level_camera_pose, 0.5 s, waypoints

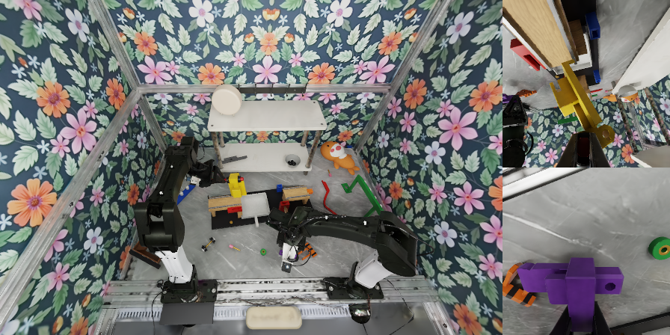R 152 842 274, 0 100 2, -96 -1 29, 16. L -116 688 490, 65 74 15, 0 -19 98, 13. Camera 908, 0 78 63, 100 0 0
R538710319500600502404499529016 L471672372565574515500481598013

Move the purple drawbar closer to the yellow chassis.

R539715318500600502404499529000 L471672372565574514500481598000
